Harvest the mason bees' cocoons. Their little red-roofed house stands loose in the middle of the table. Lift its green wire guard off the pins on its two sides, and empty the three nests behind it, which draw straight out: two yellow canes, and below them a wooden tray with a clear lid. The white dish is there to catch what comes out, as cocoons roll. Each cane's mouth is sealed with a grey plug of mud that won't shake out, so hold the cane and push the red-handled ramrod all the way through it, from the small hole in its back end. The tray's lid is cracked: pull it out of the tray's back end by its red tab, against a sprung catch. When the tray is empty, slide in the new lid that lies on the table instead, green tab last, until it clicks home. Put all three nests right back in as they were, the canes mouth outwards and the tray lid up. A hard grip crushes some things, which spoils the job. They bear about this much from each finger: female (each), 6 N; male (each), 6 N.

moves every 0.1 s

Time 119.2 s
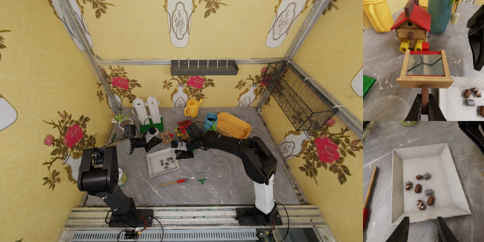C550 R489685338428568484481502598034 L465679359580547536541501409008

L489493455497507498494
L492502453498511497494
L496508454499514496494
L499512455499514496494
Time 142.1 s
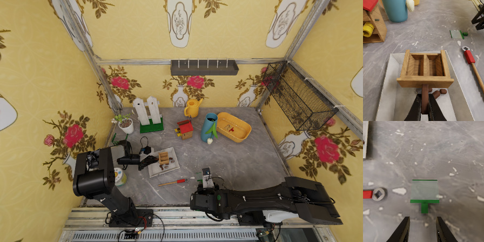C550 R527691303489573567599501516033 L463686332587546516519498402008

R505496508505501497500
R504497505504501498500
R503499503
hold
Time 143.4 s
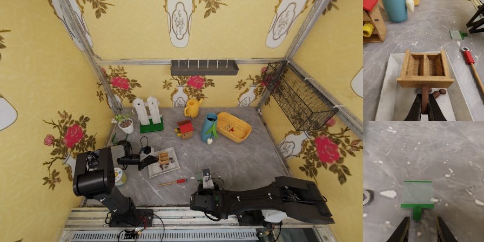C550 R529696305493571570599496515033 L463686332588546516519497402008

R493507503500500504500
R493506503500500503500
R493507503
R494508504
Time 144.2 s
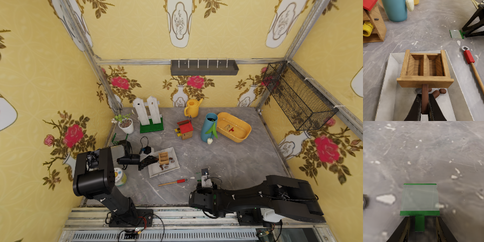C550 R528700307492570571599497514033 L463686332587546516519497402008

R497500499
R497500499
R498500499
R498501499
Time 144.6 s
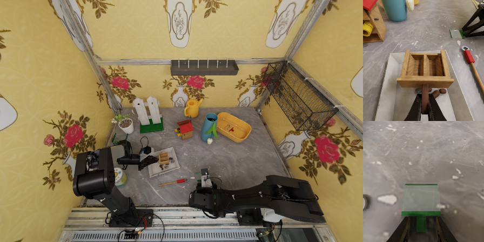C550 R528699307491570571599498515033 L463686332587546516519497402008

hold
hold
hold
hold
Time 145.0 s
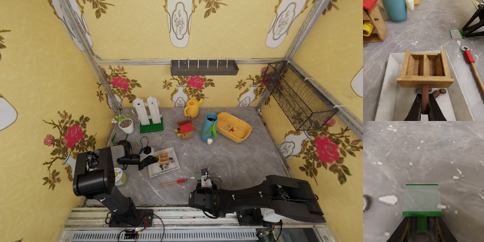C550 R527699307491570571599498515033 L463686332587546516519497402008

R500501499499500500466
R500501499499500500466
R500500499499500500486
R500500499499500500489
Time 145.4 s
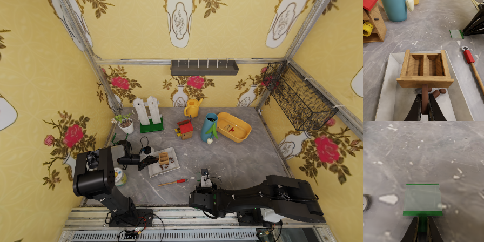C550 R527699307491570571599498515011 L463686332587546516519497402008

R500500499499500500489
R500500499499500500489
R500488500
R499477500
R497467503500494501490
R494460507501488502490
R490465513502482501490
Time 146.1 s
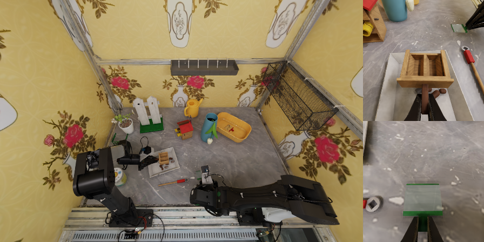C550 R527692308486571569598500520011 L463686332587546516519497402008

R487474517502477499490
R484484519502473498490
R479487519502470499490
R473485519502468501490
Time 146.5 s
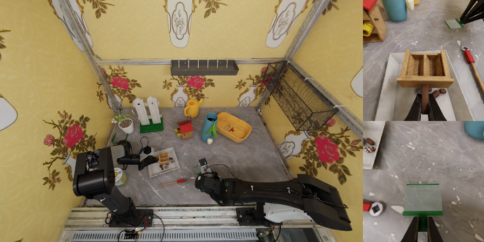C550 R526689313477573564593497537011 L463686332587546516519497402008

R468483519503467503490
R466482519503467504490
R465481518503466505490
R463480518503466506490
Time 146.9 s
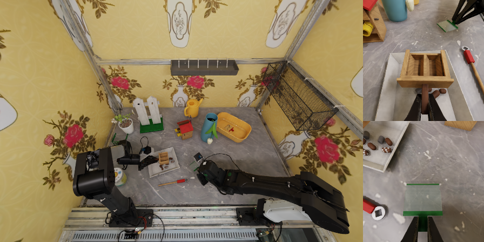C550 R521688321460576552578498563011 L463686332587546516519497402008

R461479519504466507490
R462479519504466507490
R464479518504466507490
R466479518504466507490
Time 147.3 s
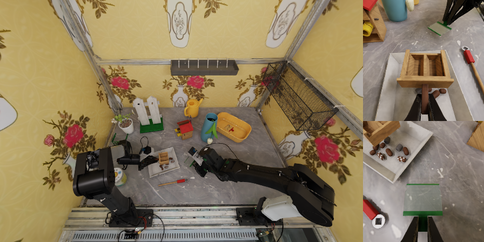C550 R514686328446576538558501581011 L463686332587546516519497402008

R468481516504466506490
R471484514503466505490
R474487511502467504490
R477489509502467504490
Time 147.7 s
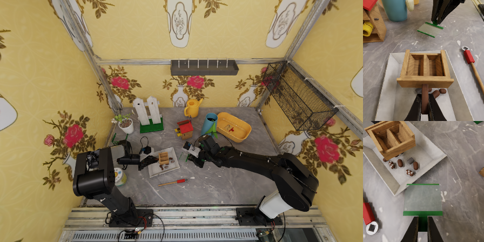C550 R508684335436574521534502594011 L463686332587546516519497402008

R480490508502467504490
R481492506501468504490
R483493504501470503490
R486494500500475503490
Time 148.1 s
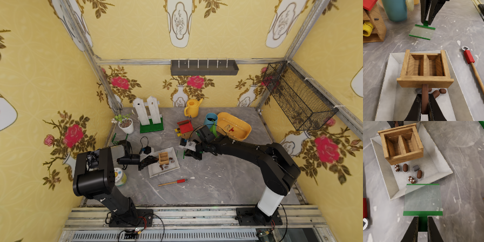C550 R503683340432574505508501600011 L463686332587546516519497402008

R488495495500479503490
R489496493499482503490
R488496494499484503490
R487495497499486503490
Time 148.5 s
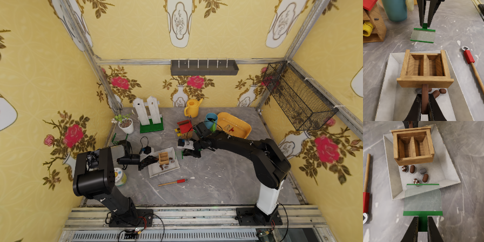C550 R501684340433574494492502600011 L463686332587546516519497402008

R487495498499487503490
R489494497499489503490
R492495496499492503490
R495495495499494503490
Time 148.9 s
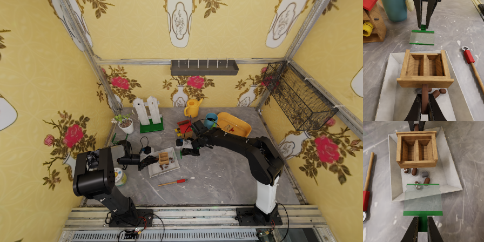C550 R499684340434574489484501599011 L463686332587546516519497402008

R495495496499496503490
R494494497499497504490
R494494498499498504490
R494495499499498503490
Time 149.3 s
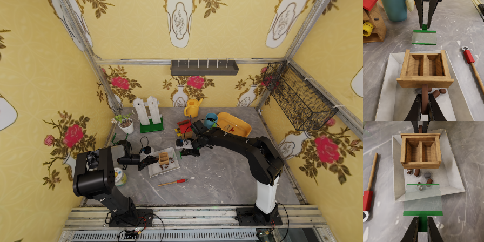C550 R498683340433573487483502598011 L463686332587546516519497402008

R496496500
R497498500
hold
hold
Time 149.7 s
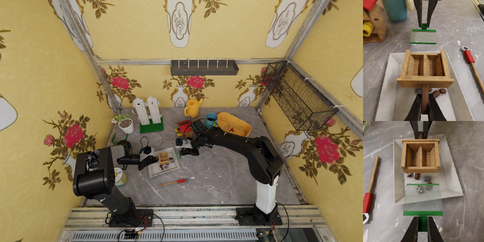C550 R497682340432572486481502598011 L463686332587546516519497402008

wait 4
R496500498500500500490
R493500497500499501490
R491499498
R489499498
R487497499500499502490
R486495500
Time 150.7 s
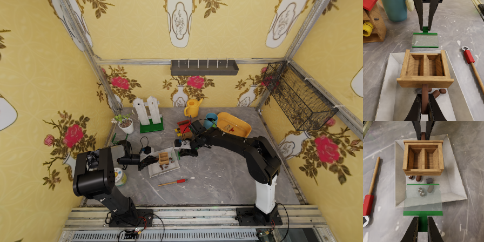C550 R496683339432572484480502598011 L463686332587546516519497402008

R489494501
R490494501
R490495501
R491496501
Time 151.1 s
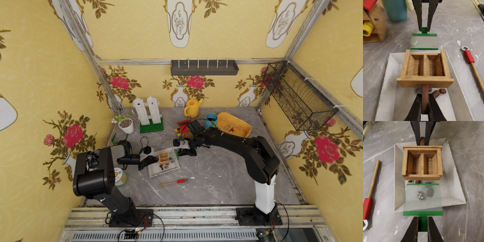C550 R494682339432571484480502598011 L463686332587546516519497402008

R493497501
R495497501
R495497502
R495497502
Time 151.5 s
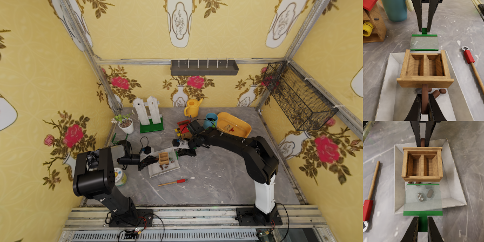C550 R493682339431571484480503598011 L463686332587546516519497402008

R496497501
R497498501
R499498501
R499499501
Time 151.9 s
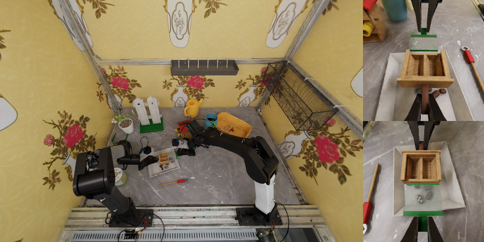C550 R492682339431570485480502598011 L463686332587546516519497402008

hold
hold
hold
hold
R500499500
R500499500
R500499500
R501500499
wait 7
R499500496499499500490
R497500494
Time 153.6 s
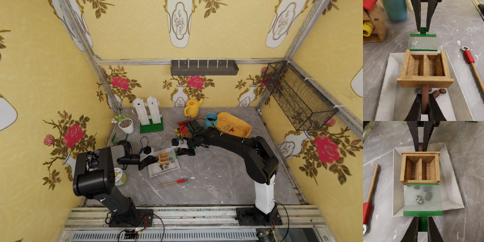C550 R492681339431570485480502598011 L463686332587546516519498402008

R496500492500498501490
R496500493
R495500496499500501490
R494500498
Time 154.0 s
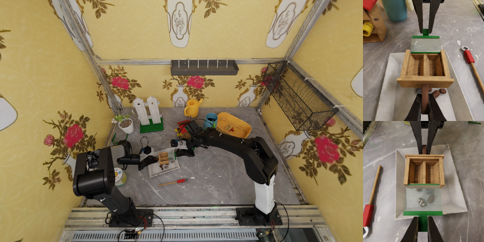C550 R490681338431570484479502598011 L463686332587546516519498402008

R493500498499502501490
R493500498
R494500498
R495500498
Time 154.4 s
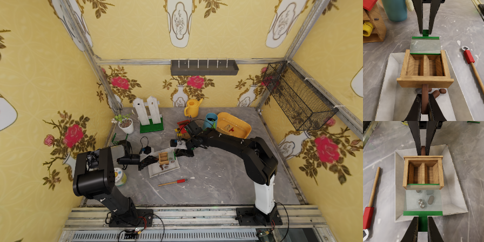C550 R490681337431570484481503598011 L463686332587546516519498402008

R496500499
R496500499
R496500499
R497500499
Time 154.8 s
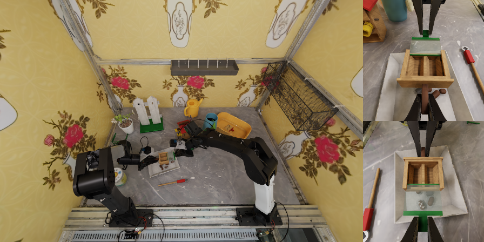C550 R489681337430570485481502598011 L463686332587546516519498402008

R498501499
hold
hold
hold
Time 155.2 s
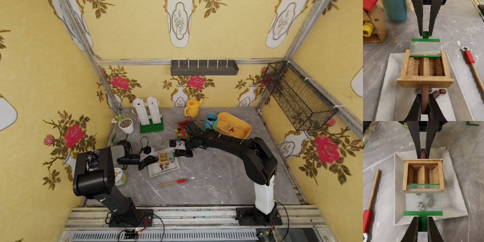C550 R488681337430570485481502598011 L463686332587546516519498402008

hold
R494499498499499501490 L500500500
R487498496499498502490 L501500500
R481496495 L502499500500500499494
R478494494500498502490 L502499500
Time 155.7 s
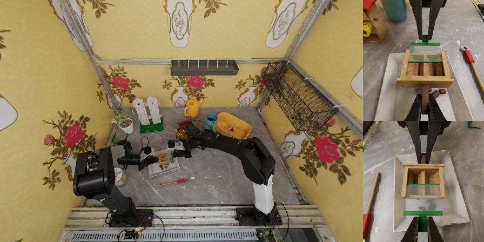C550 R485682337429568484479502598011 L463686332587546515518498402008

R477491493501498503490 L503498500501500498494
R478489492501498504490 L503497500
R478486491501497505490 L504496500501501497494
R476484490501496506490 L505496500501501497494
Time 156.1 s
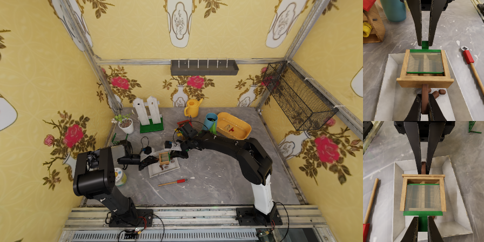C550 R481682336428568484480502598011 L463686332587546515518498402008

R475483490502495506490 L505495500501501496494
R476482490502495507490 L505495500501501496494
R483485494502496505490 L503495501501500496494
R487488496502497504490 L502496501501500497494
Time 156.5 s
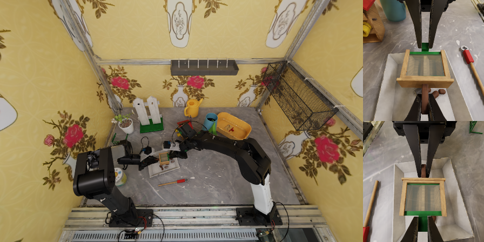C550 R480682335429568483480503598011 L463687332587547515518498402008

R490490498502498503490 L501497501501499497494
R492491499501499502490 L500497501
R492491499 L500497501501499498494
R495493500501499501490 L500498501
R497495501501500500490 L500499501
R499497502501501499490 L499499501501499499494
R501499503500501498490 L498500501
R501499503
R501499503
R501499503
R501498503
R501499503
R501499502
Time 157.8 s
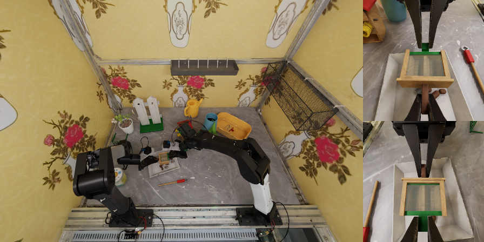C550 R480682335429568483480503598011 L463686332587546515518498402008

R501499502
R501499502
R502500502
R502500501
